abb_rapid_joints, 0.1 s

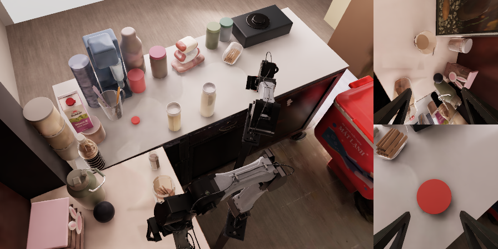R joints -89 39 16 -26 -4 -4, 15 -441 57, 7 -65 -76, -99 -11 0, 92. L joints 40 76 85 -66 0 -91, 246 427 268, 42 36 -83, 62 55 55, 92. Camera 125 590 1209, 14 -51 -85, -96 -26 0
T_ROB_R: MoveAbsJ [-88.8,39.2,15.6,-25.8,-3.8,-4.1], vmax, fine, tool0;
T_ROB_R: g_MoveTo 92.2;
T_ROB_L: MoveAbsJ [39.7,75.9,84.8,-65.6,-0.4,-91.4], vmax, fine, tool0;
T_ROB_L: g_MoveTo 92.2;

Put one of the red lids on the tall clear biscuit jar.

T_ROB_R: MoveAbsJ [-88.2,44.3,11.9,-18.6,-3.6,-4.0], vmax, fine, tool0;
